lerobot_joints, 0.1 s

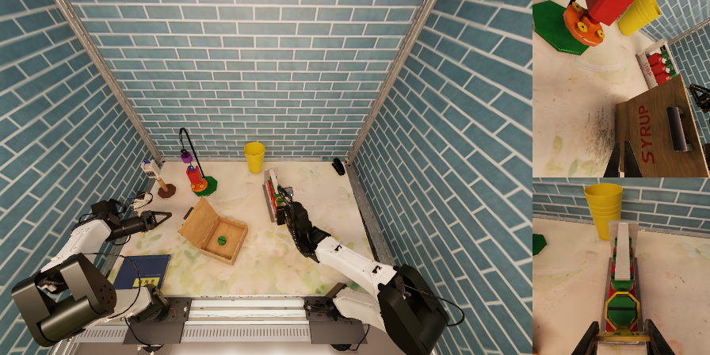R joints 35 72 34 11 20 10, 339 -138 162, 88 20 -43, 21 -98 0, 43. L joints 33 79 49 -48 63 23, 287 314 162, 57 -69 -45, -24 -66 71, 4. Camera -58 -60 801, 64 -1 -77, -1 -100 1
{"right_j1.pos": 35.4, "right_j2.pos": 71.7, "right_j3.pos": 33.5, "right_j4.pos": 11.2, "right_j5.pos": 20.3, "right_j6.pos": 10.0, "right_grip.pos": 45, "left_j1.pos": 33.4, "left_j2.pos": 79.3, "left_j3.pos": 49.3, "left_j4.pos": -47.7, "left_j5.pos": 62.7, "left_j6.pos": 23.4, "left_grip.pos": 4}

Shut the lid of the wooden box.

{"right_j1.pos": 33.9, "right_j2.pos": 73.9, "right_j3.pos": 42.2, "right_j4.pos": -2.6, "right_j5.pos": 17.3, "right_j6.pos": 12.3, "right_grip.pos": 39, "left_j1.pos": 31.4, "left_j2.pos": 80.1, "left_j3.pos": 47.3, "left_j4.pos": -63.9, "left_j5.pos": 66.3, "left_j6.pos": 30.4, "left_grip.pos": 4}
